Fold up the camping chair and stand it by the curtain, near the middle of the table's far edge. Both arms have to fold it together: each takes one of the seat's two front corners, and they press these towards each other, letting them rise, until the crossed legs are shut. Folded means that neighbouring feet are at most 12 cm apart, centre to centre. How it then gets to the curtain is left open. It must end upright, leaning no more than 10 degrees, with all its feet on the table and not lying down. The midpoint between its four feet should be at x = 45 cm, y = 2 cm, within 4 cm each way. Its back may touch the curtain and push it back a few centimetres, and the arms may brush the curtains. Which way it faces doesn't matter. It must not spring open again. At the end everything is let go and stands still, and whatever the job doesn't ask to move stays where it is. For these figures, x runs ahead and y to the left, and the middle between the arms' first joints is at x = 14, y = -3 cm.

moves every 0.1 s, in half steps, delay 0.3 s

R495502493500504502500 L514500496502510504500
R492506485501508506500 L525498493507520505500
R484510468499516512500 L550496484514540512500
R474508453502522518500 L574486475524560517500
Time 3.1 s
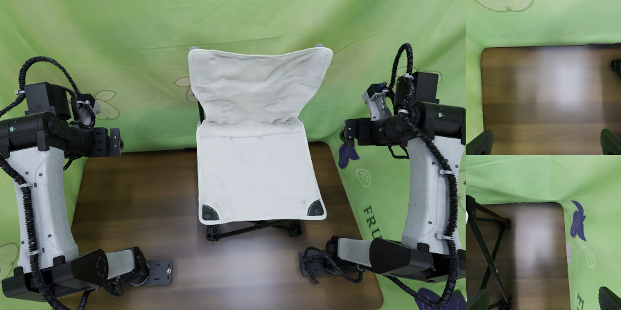C559 R586640345496588547600502505094 L417642339498590543600501503094

R464504432507530525500 L602478460537584526500
R458506420510538531500 L617474452548602531500
R454510415510540537500 L622482445554612532500
R450512417511542543500 L620486443556616534500
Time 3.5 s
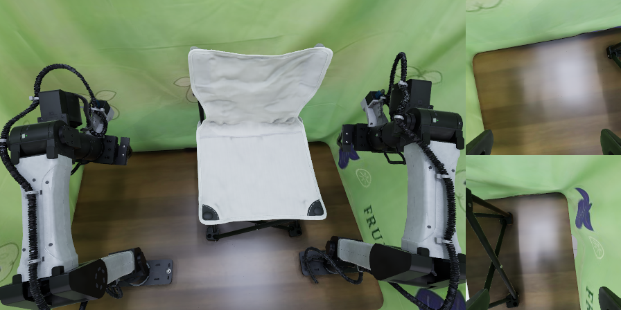C559 R583643340494589544600508496094 L425644335502589546598508480094

R448516422512540547500 L612494442562616533500
R447518424512538551500 L610496439566618532500
R443518426510534553500 L603500433572616532500
R443516428509532557500 L600498428576616529500
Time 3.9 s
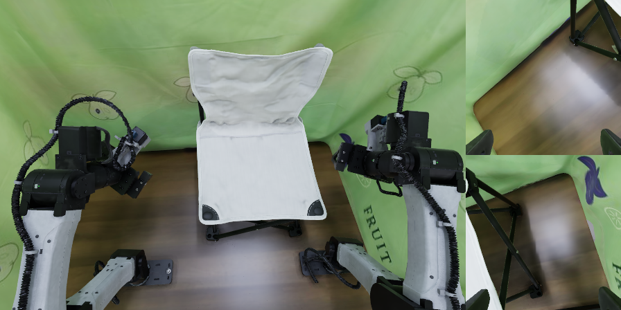C559 R577647325490587549595524478094 L444646324518579559569532435094

R439520431503526560500 L592504425582614527500
R439524429497522561500 L586506423585612524500
R436524433487514560500 L578506424589604518500
R436520435481510561500 L574506427586600514500
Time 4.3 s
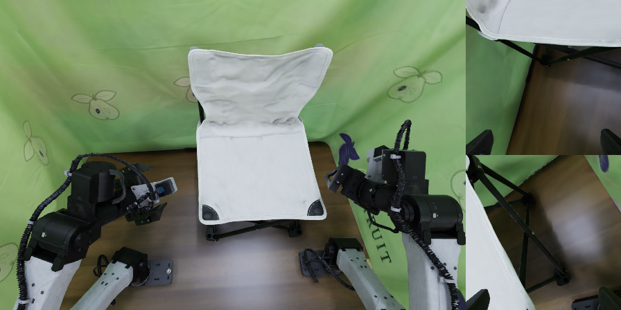C559 R569652311477580556580548465094 L460652309546563563511566426094

R445512444478508555500 L561500436579584507500
R449508448476504549500 L550494444573572501500
R456502453478498539500 L539486455560556497500
R461502458480496533500 L532482464550546494500
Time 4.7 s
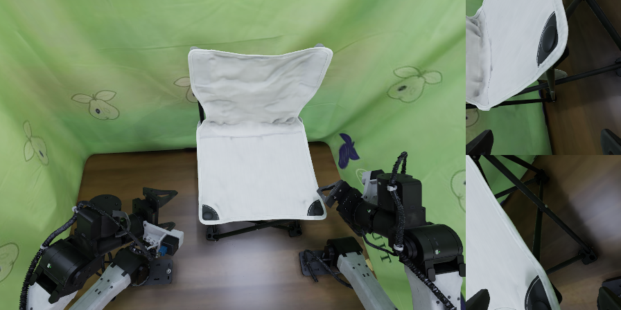C559 R562655304461575553566563459094 L469658299567550555476584452094

R472502467486496522500 L523476475536530494500
R481502472490496515500 L518474484525520493500
R485502476493496511500 L512474486517514492500
R489500479495498509500 L506476497515506490500
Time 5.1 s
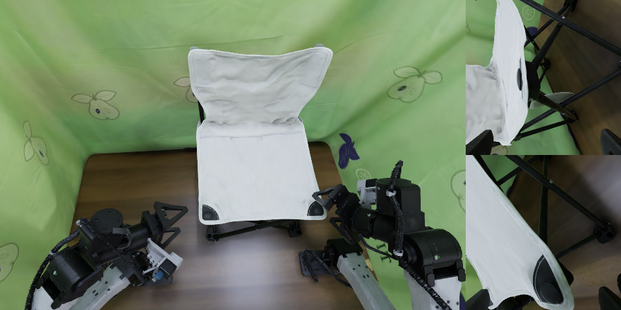C559 R558655301451573548556568453094 L473660294577541549466591477094

R492500481497498508500 L502478500513502490500
R494500483499498506500 L504480498511504491500
R496502486 L504482496507504493500
R495502491 L504488498504504496500
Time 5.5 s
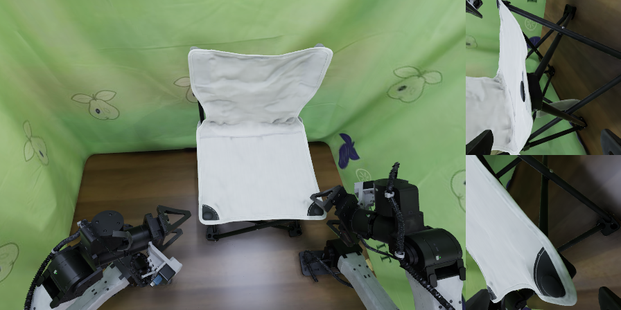C559 R557655300449573546555569452094 L474659293580539546465592483094

R497504492 L504494496
R498502496 L502496496
L502498496
hold
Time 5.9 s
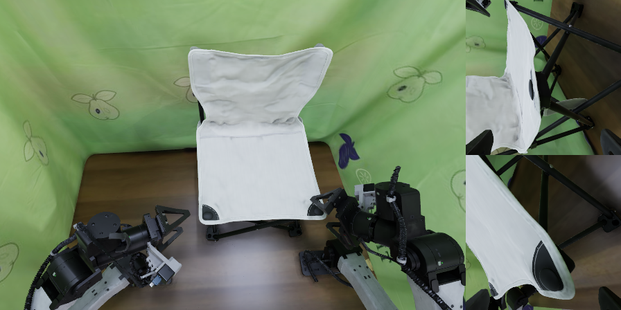C559 R556655298447572545553570452094 L474657293581535547468594486094

hold
hold
hold
hold
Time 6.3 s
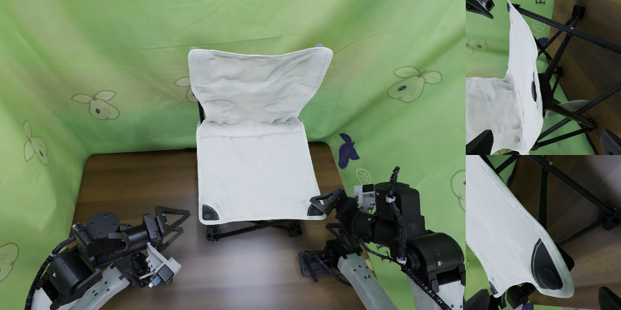C559 R556655298447572545553570452094 L475656292582534546468594487094

R500502500502502502500 L508504503500502500500
R500506500505504505500 L519506504502506498500
R496512502511506511500 L533514510502512496494
R493512509516508516500 L546518515501516494494
R490508519520508518495 L550516516501518494488
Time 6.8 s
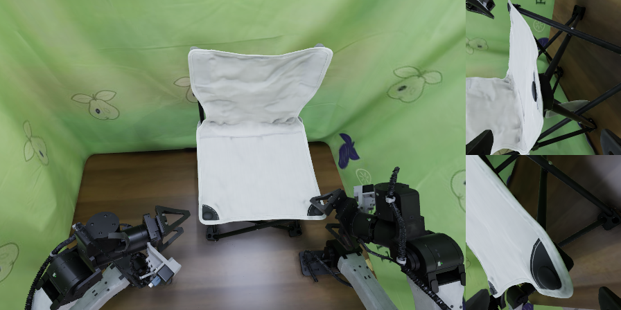C559 R556656297446571545553570452094 L476657292583533545469594488093

R487500528522508519495 L552512512503520494489
R486492534522506518495 L543504509505516491490
R486488534522504516500 L539502505505514491495
R488482534520502514500 L530500502503512494500
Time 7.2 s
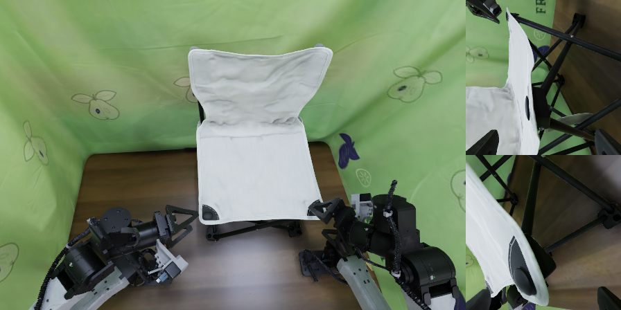C559 R555662296442566549547575454089 L482661294587532538470595490078

R489482529520502512500 L525500503502510496500
R493478525517502508494 L516502502500506498494
R495478523515502506494 L510504501500504498494
R496476521513502505488 L508508499498502500488
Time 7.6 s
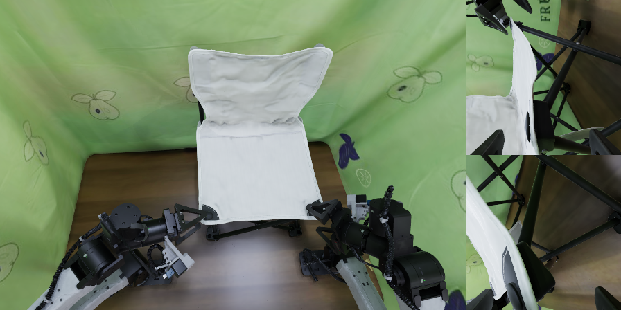C559 R554663298440561551543579456087 L486660295589528535473596493075

R496478519513502505488 L506508499498502502488
R498480518511502505488 L506508499498502502488
R498480516510502503488 L504508502496500502488
R498484514510502503488 L502508502496500502488
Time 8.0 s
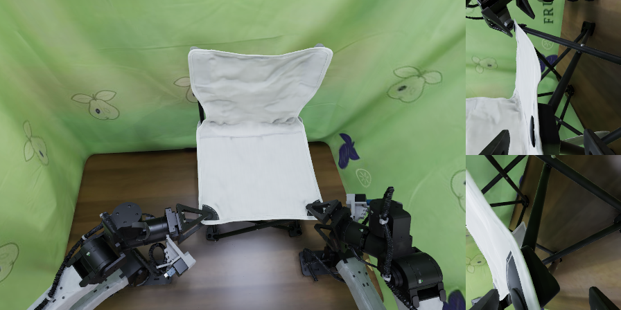C559 R554663298439560553542580457072 L486660295590526534474596495059

R499488510508500501488 L502506502498500502488
R501494508504500500488 L500504502498500500488
R500498504502500500488 L500502502500500500488
R502500502500500500488 L500500500500500500488
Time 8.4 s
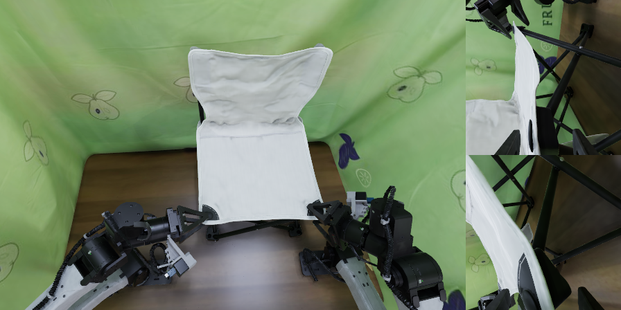C559 R553661300439556555540583461052 L487661295590528533473596494039

R502498502502500500488 L500498500500500500488
R500494502504500500488 L498502500498500500488
R502494504504500500494 L498504498498500502488
R500494502504500500494 L498504498498500502494
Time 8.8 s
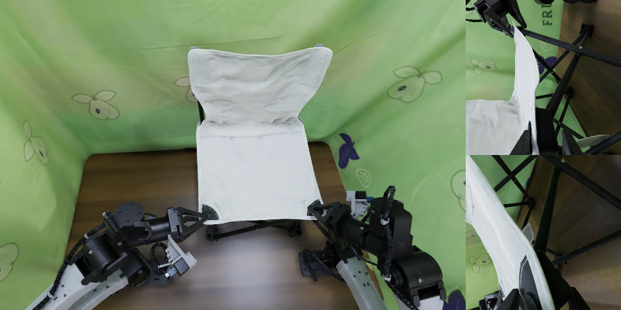C559 R553661300439557555540582460042 L487660295591527533474596495024

R502494502504500500494 L498504498498500502494
R500494502504500500504 L498504498498500502494
R500496502 L498504498498500502504
R502494502 L500504498
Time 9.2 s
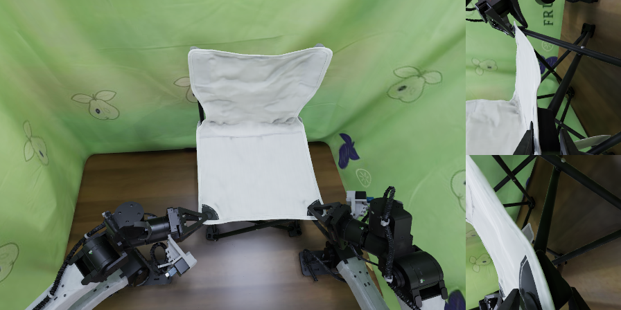C559 R553661300439557555540582460042 L487660295591527533474596495024

R500496502 L498504498
R500496502 L498504498
R500496502 L498504500
R500496502 L500504498
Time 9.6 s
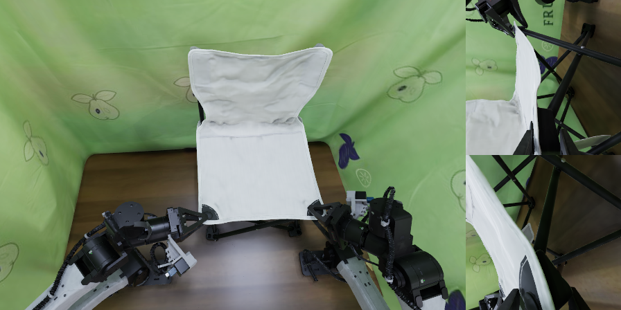C559 R553661300438557555540582460042 L487660295591527533474596495024

R500496502 L498504498
R500496502 L498504498
R500496502 L498504500
R500496502 L498504498
R500496502 L498504500
R500496502 L498504498
R497490506 L498498502
R491486511504496500500 L498492504498496502500
R482474522504492502500 L501478510498494500500
R474464533504488504500 L500466518500492500500
R459448547507484505500 L502452532500486500500
R448436556507480507500 L505440540502484498500
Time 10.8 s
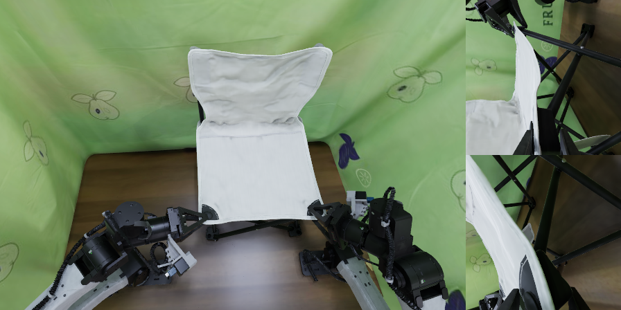C559 R553660301438556555540583461041 L487660295590528533472596493024

R439430562509478511500 L505434546505484495500
R433428560510478513500 L506430552507482495500
R426426557510476515500 L506430552507482493500
R420424556510476517500 L506428554507482493500
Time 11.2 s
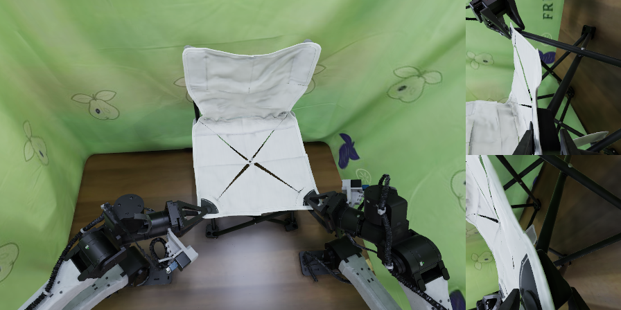C559 R549655308436556553543583464041 L487655299587531537471595489024

R416424554508476519500 L505428558509482493500
R414426553508476519500 L505430560509482491500
R413426551509476521500 L505432562509482491500
R409428549507476521500 L506432564509482491500
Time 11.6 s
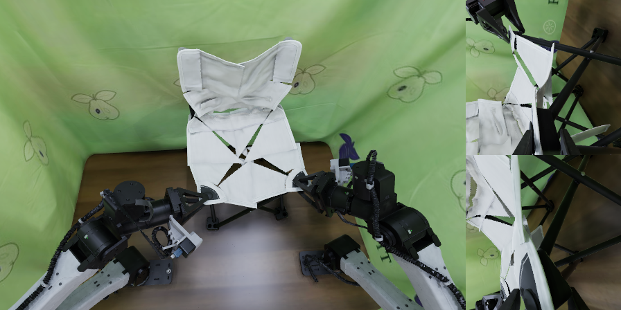C559 R539648319431553549544585470040 L488647307583533544470594486025

R407430547507476523504 L506434566509482489500
R403430546507474525500 L504434568511482489500
R400434542505474526500 L502438568511482489500
R398438538503474524500 L502440570511482489500
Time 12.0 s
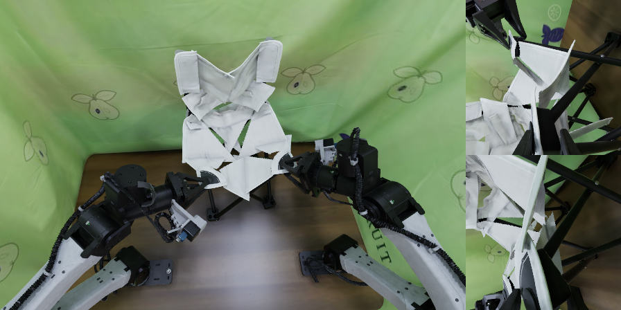C559 R531642327428550547543586474039 L488642315580534549470594484025

R401444532503476522500 L504446568511484489500
R405450527501478522504 L504450566511484491500
R412456519501480522500 L503454560511486491500
R417460514498480520500 L503458558511486491500
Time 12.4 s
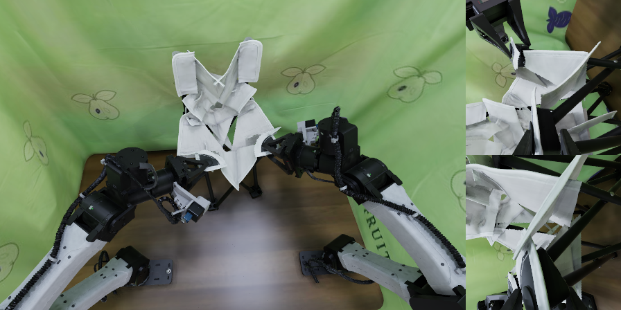C559 R520637337423545544541589480038 L488637324576533556471594482025

R424464507498482518500 L502462550509488491500
R430468502496484517500 L504466548509488491500
R439472497496486517504 L503468540509490491500
R445474492496486515500 L504470536509490491500
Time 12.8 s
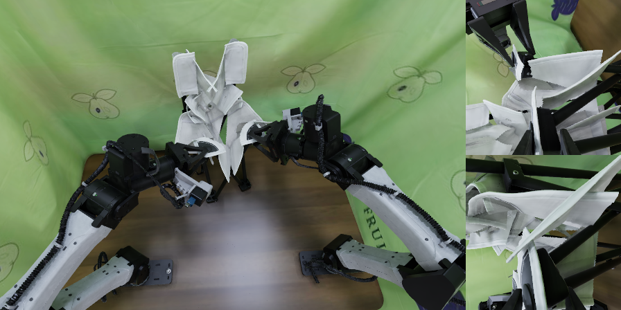C559 R512634343420541543538591484036 L487634331573533560472594481025

R452476488493486513500 L505474528509492491500
R458478485493486511500 L505474524509494491500
R464480482493488511500 L505476522509494491500
R466480482493488511500 L506478519509496491500
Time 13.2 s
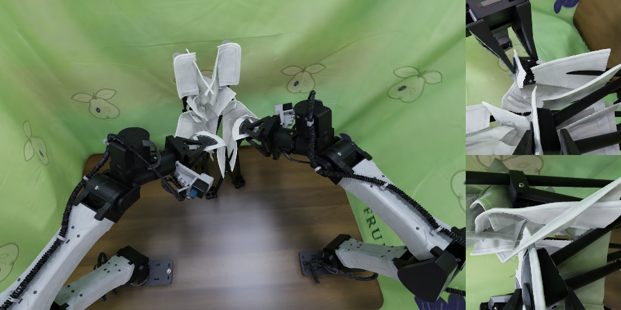C559 R508633345418538543536592485036 L487633334571533562473594481024

R465480480493488511500 L506478519509496491500
R465480480493488511500 L506478519509496491500
R470482481493488511500 L506478517509496491500
R478484481495488509500 L506480513509498491500
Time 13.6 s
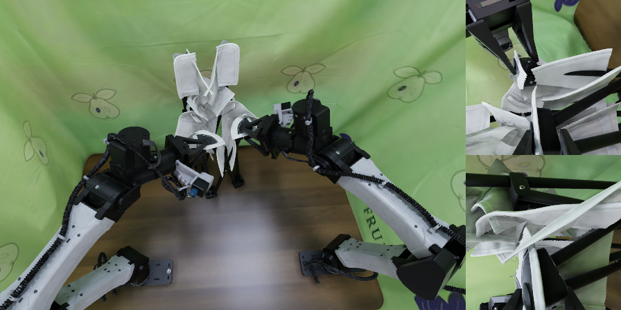C559 R507633345418538543535592485036 L487633334571533562473594481024

R486486484497490506500 L505482511507498493500
R490488483498490504500 L505484507507498493500
R492490483498490504500 L503486508505498495500
R494492483500492504504 L503490506505498495500
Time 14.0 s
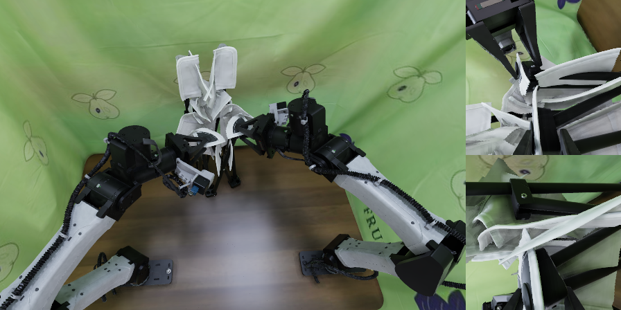C559 R504632345417537541533593483035 L487632336571531564475595481024

R496492484500492502500 L500492504
R499494488502494500500 L500494502
R501494490504494500500 L498494502
R501496492 L496496502
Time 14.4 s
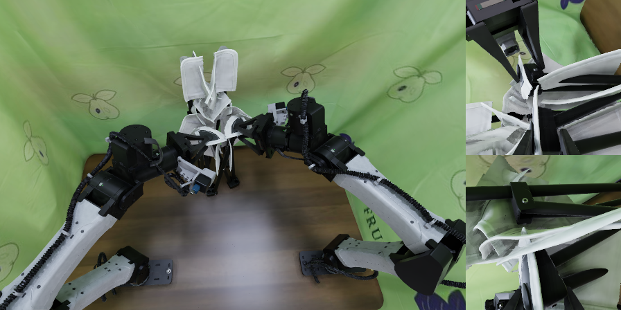C559 R504631344416536540531593482035 L488632337571529563476596482024

R503496494 L494496503
R504498496 L494496503
R504498496 L496496502
R504498496 L496496500
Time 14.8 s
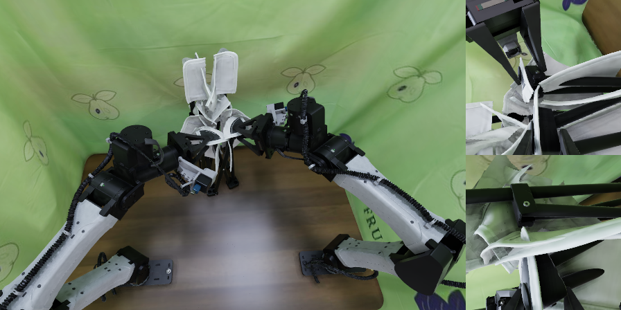C559 R503631344415536538531593482034 L489632337572529563477596483024

R504498496 L498496500
R502498496 L498496500
R504498496 L498496500
R504498496 L496496502
R504498498 L496496500
R504498498 L498496500
R504498498 L498496500
R504498498 L498496500
R504498498 L496496502
R504498498 L496498502
R504498500500502500527 L498498500502500502538
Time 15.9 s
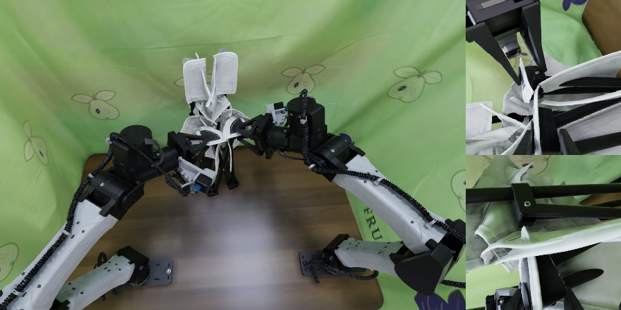C559 R503631344414536537532593483034 L489631336572529563477596483024

R504498500500502500527 L498498500502500502538
R510508515496512498516 L502502496498504502522
R518544548487524489500 L505506489496506502500
R515568557480528484500 L505508489496508502500
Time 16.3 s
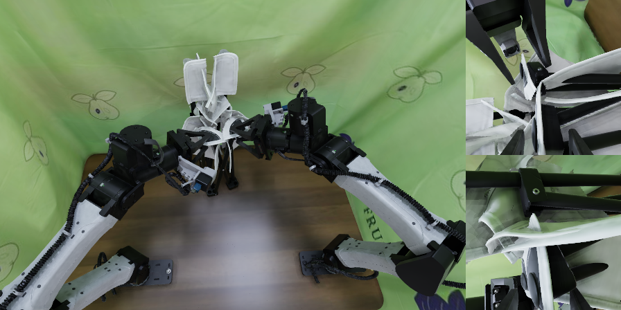C559 R501625337409530529529595493060 L488630338570527567478596484060

R512568553480526484500 L505508489496508502500
R521558542482524486507 L498504484496508502506
R532542528487522489507 L493502479494506503506
R543524509491518491512 L480496470496504500512
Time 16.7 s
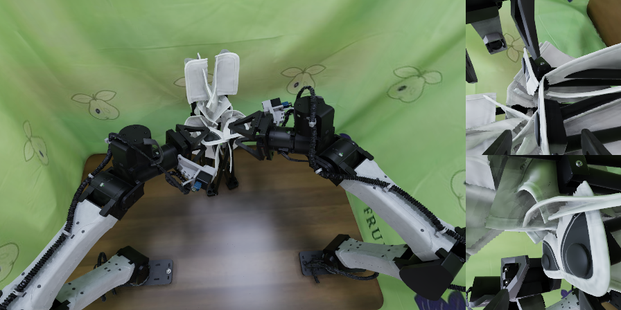C559 R501624338409529530528596493060 L487630338569527567478596485061

R554514494493514491509 L469486459498504500509
R568500480495516493516 L453476447500500498517
R579490471497520494512 L449476440498496500512
R580488464497522494513 L448480438496492500513
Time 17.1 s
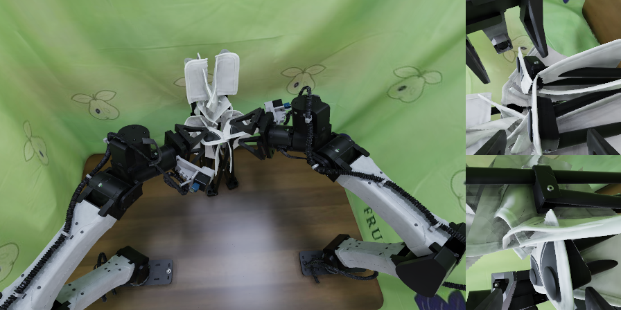C559 R504627341412533533530595487075 L485631337569528566477596483075

R581494466495524493507 L448484438494490501507
R573504473493524493500 L451492447492490501500
R568512482491524491500 L454496455492488503500
R555516487491520491500 L466502466490492503500
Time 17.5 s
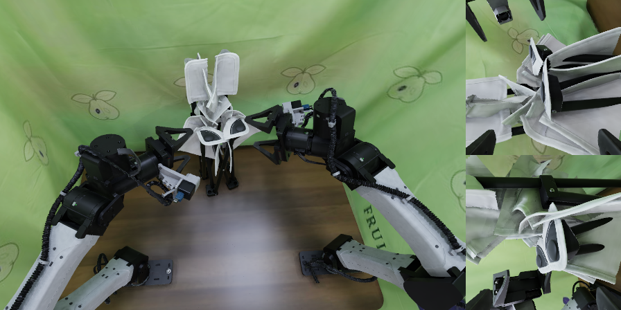C559 R514621336413530539527595488093 L476625329566525570479597485093

R545516491491518491500 L474506471490494503500
R532516496493514493500 L484510480492496501500
R524512497495512495500 L492510485494500501500
R520508500498512496500 L497508488
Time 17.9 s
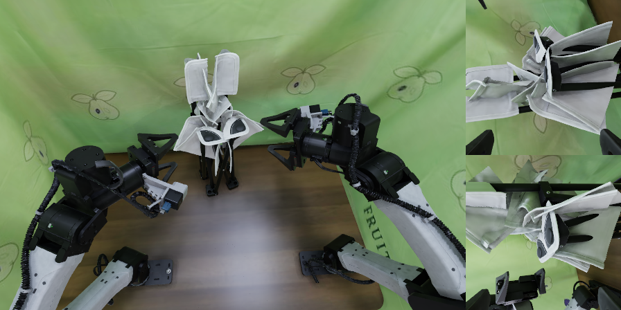C559 R521620333416532544528595484093 L470623324562526574480596483093

R520506500498512496500 L499508490
R520506500498512496500 L501508488
R520506500500512496500 L501508488
R516504500500510496500 L501506490
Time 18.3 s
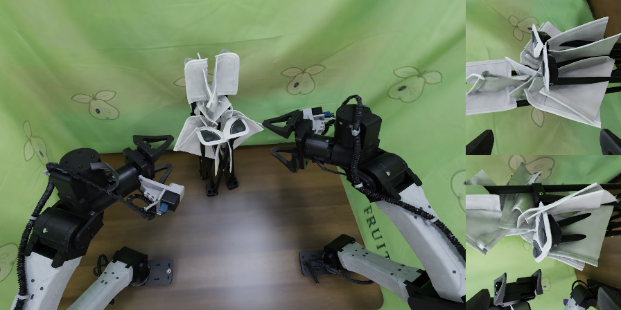C559 R522621333417533544528594482093 L469623324561527575480596482093

R510504501500506498500 L501504494
R504508504 L502502498
R500508504
R500506502
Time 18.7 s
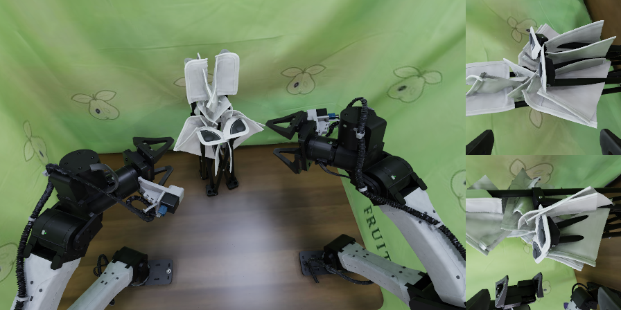C559 R524620332419534548529594482093 L469624322562528574479596481093

R498506500
R498506500
R498504500
hold
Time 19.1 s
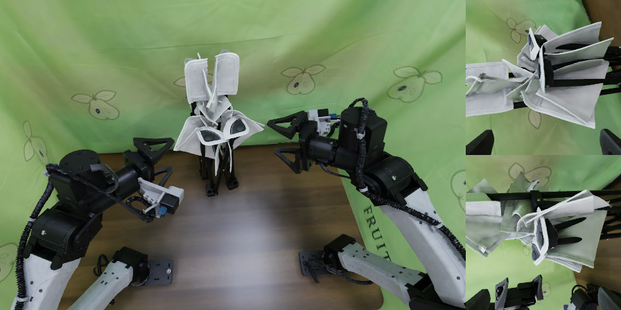C559 R524621333419534548529594481093 L469624322562528573479596481093

hold
hold
hold
hold
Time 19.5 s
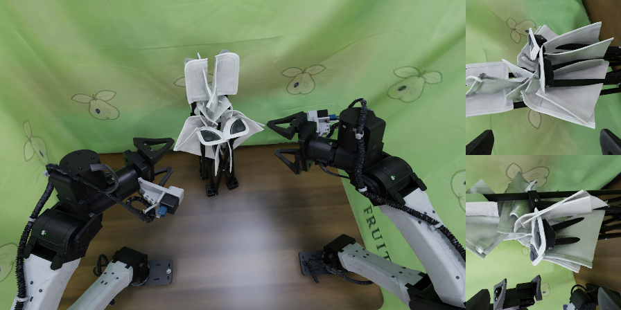C559 R524622333420535548529594481093 L469624322562528573479596481093

hold
hold
hold
hold
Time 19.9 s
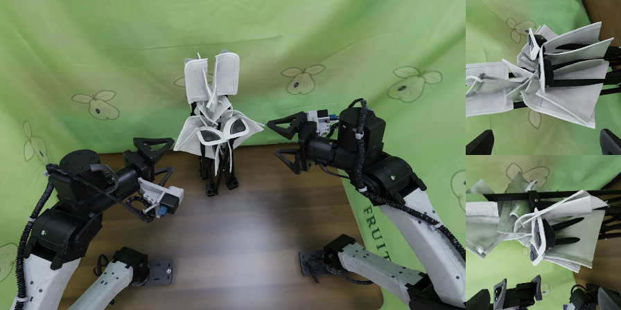C559 R524622333420535548529594481093 L469624322562528573479596481093

hold
hold
hold
hold
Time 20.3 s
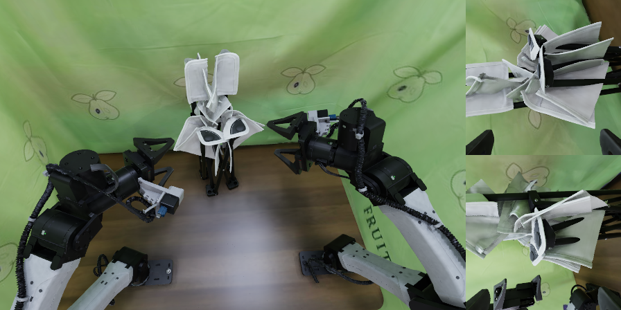C559 R524622333420535548529594481093 L469624322562528573479596481093

done
